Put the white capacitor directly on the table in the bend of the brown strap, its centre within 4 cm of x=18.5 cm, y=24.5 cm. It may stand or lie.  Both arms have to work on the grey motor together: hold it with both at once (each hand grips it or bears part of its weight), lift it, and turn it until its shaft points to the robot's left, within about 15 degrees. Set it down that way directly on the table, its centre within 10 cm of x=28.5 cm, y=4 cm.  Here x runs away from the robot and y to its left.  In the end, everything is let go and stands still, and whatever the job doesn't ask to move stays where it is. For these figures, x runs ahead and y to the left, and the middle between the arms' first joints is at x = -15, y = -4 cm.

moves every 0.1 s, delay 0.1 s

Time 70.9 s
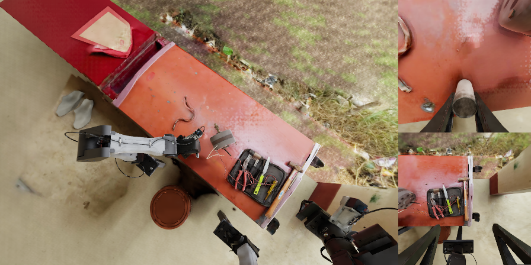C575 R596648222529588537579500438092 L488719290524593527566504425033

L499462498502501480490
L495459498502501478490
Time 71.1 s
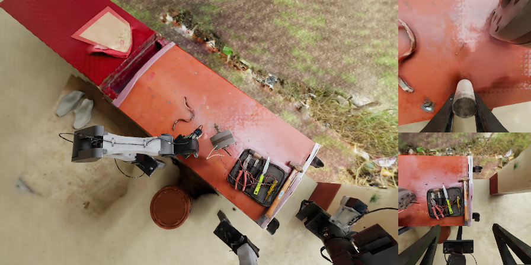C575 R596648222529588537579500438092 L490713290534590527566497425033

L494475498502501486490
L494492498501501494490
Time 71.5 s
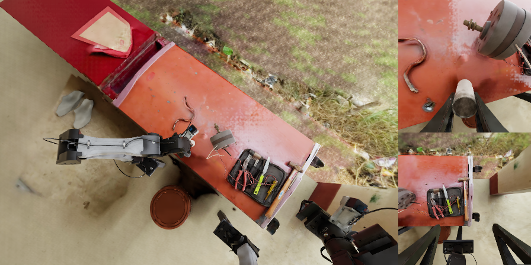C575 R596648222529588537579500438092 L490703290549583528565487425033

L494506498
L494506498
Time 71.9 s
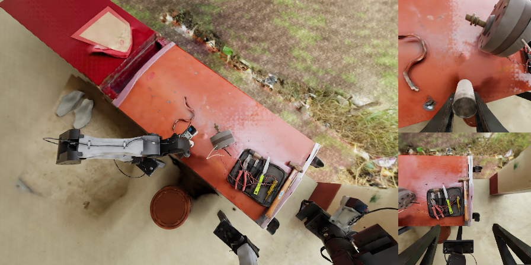C575 R596648222529588537579500438092 L489705290547584528565488425033

hold
hold
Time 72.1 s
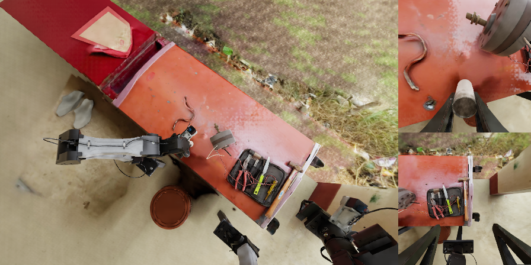C575 R596648222529588537579500438092 L488705290547584528565488425033

hold
hold
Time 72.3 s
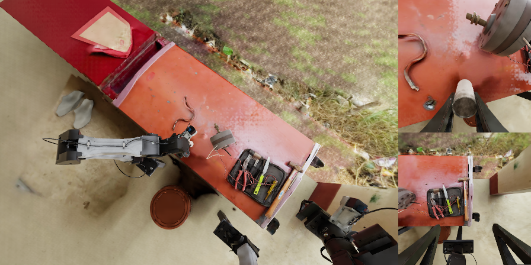C575 R596648222529588537579500438092 L488705290547584528565488425033

L499492513501500501490
L497484526501500502490
L498483524
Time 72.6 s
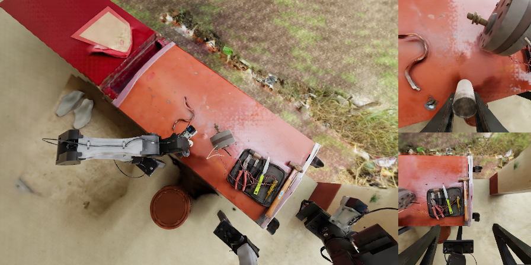C575 R596648222529588537579500438092 L487705292545585528566490426032

R496503505500501501500 L504477527502503500490
R491506510500503501500 L504477531501503501490
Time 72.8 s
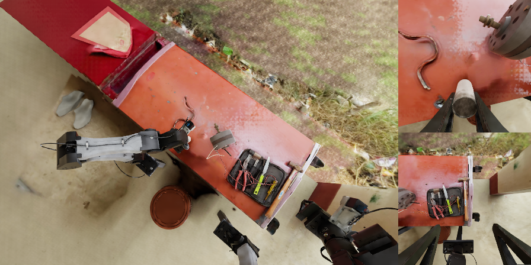C575 R596648222529588537579500438092 L485704296543585530567491427032

R488508513500504502500 L503477539502503502490
R491504509501505501500 L505483529501504502490
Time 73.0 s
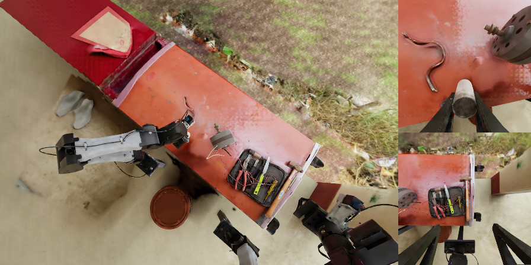C575 R594650224527589536579501439092 L485701302542585531569493428032

R490504512501507501500 L503487529501505503490
R485507517501508501500 L502489533501505503490
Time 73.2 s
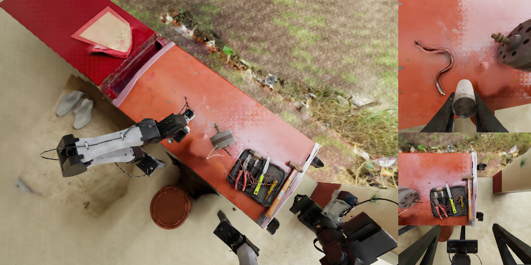C575 R593651226526590536579502438092 L484699307540586532569495428032

R481510521501510502500 L501489541501504503490
R487507513501510501500 L503490532501504502490
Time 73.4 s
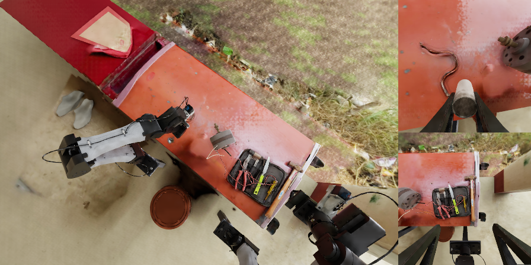C575 R589653230525590536578503437092 L483698314538587532569497428033

R488507514501512501500 L503493532501505503490
R486509517501512501500 L502495536501504503490
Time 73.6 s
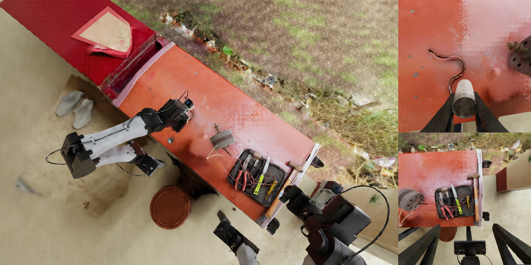C575 R586655233525590535576504435092 L482698319536587533569499428033

R482512522501512502500 L500496543501503503490
R488510516501511502500 L502496533501504502490
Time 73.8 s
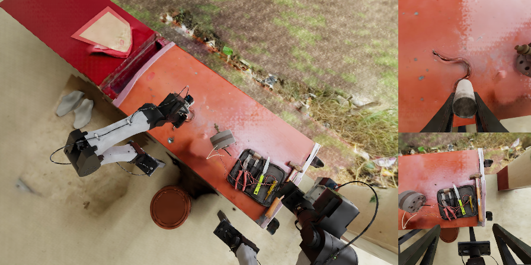C575 R583656236525590535574505433092 L481698325533588533569501428033

R487512518501512503500 L504499530502504501490
R484513523501513503500 L505503531502504500490
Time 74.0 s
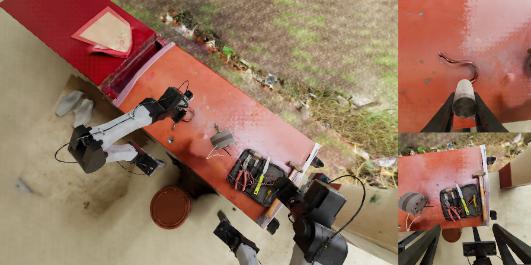C575 R580658239525591534571507430092 L480699330531589533569503427033

R482515525500512503500 L503505532
R481517526500513503500 L503510522498502502490
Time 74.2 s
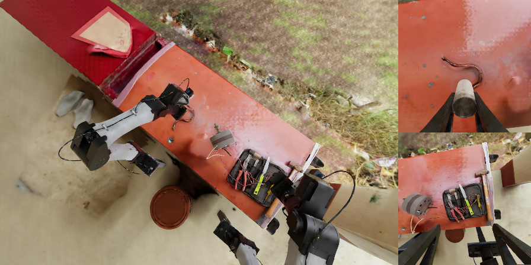C575 R576660244524591533569508428092 L480701334530589534568504427033

R480516527501514503500 L506513513496502503490
R481515525501513502500 L507513508495502502490
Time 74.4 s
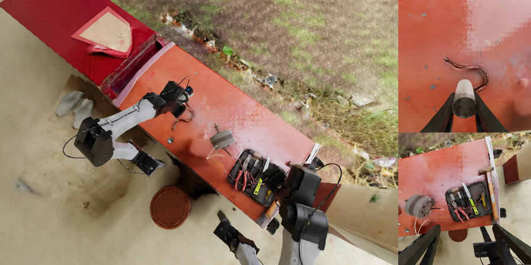C575 R572663248523592532566509425092 L479704337528590532568505426033

R481515526501514502500 L507514507495501502490
R480514528502514502500 L507513508495501502490
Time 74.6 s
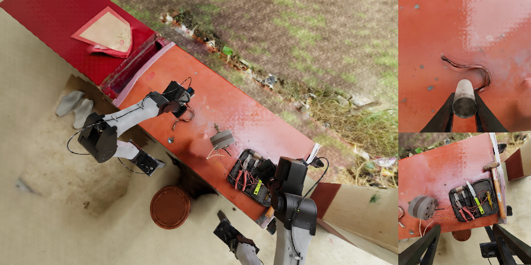C575 R568666252522593530562510422092 L479707337526592529567505426033

R482512527502513502500 L507511508496500501490
R481510529503513502500 L506510508496500501490
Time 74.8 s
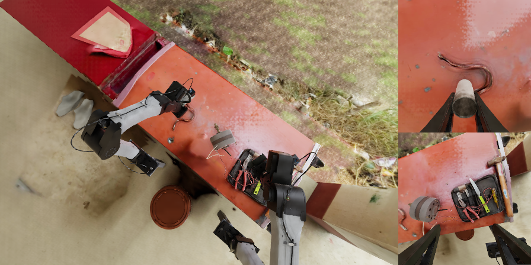C575 R565669255522594528559510420092 L480709337524593527566504425033

R480506533505513502500 L506508507497500500490
R480503533506512502500 L507507508497500500490
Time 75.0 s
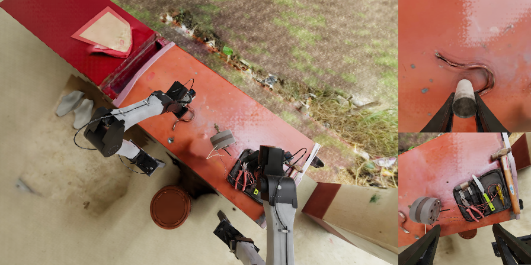C575 R561674259521595525555510417092 L480712337522594525566504425033

R481503532505512502500 L506505508
R483502530505512501500 L506503508498500499490
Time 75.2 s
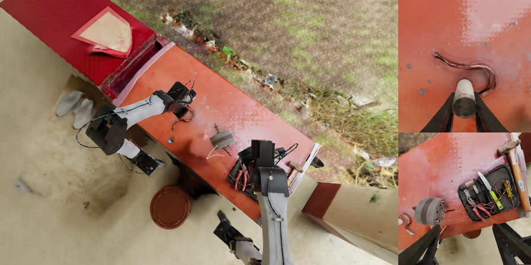C575 R556677265520595524550511414092 L480714337520595523566504425033

R485501528505510501500 L506501508
R487500524505509500500 L506501508
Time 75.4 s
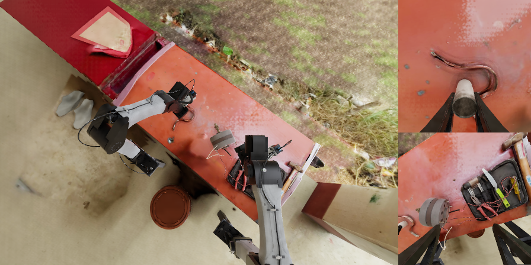C575 R553679268519595523546512412092 L480715337520596522566504425033

R493496519505507499500 L506500508
R494495517505505499500 L506500507499500499490
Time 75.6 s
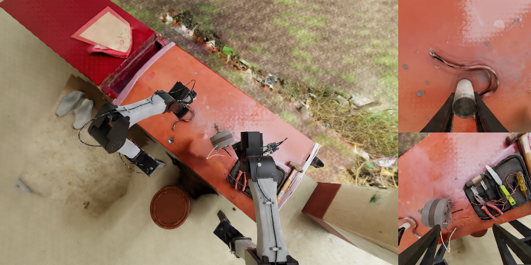C575 R550680271519596523543513411092 L480716337520596522566504425033

R495495517505504498500 L505500507
R494495517505503498500 L505500507
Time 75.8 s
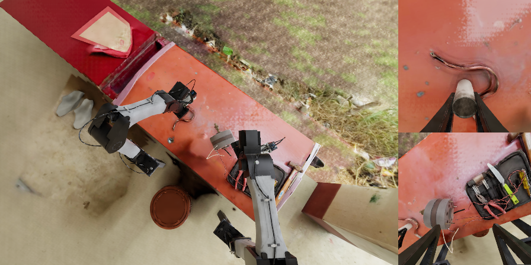C575 R550681272519596523541513410092 L480716337520596522566504425033

R494496516504503498500 L505501506
R495495515504503498500 L504501506
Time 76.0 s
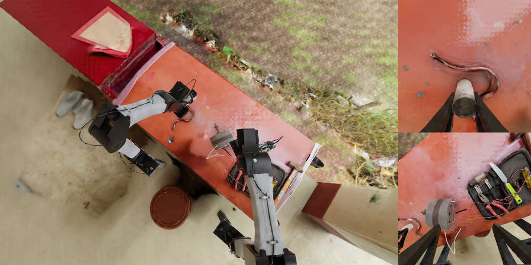C575 R548682274519595523541514410092 L480716338520596522566504425033

R495494515504502498500 L503501504498499499490
R495495514504502498500 L501502502
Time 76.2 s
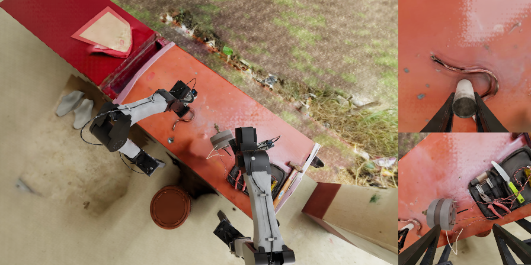C575 R547682275519596523540514409092 L481715338520596522566503425033

R496494513504502498500 L501502501
R498494511504502498500 L500502500499500500520
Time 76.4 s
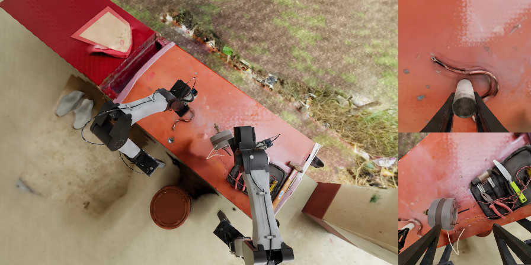C575 R547682275519596523540514409092 L481715339521596521566502425033

R500493510504502498500 L500502500499500500520
R500492509504501497500 L500502499499500500517
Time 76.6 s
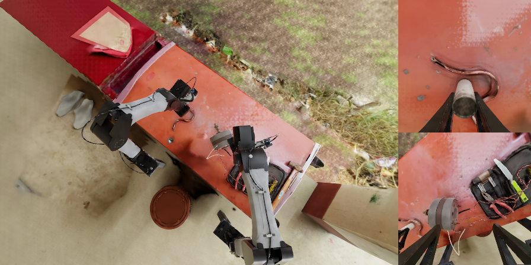C575 R546683276519596523539514409092 L481716339521596521566502425043

R500492509504501497500
R500492509504501497500 L500498500
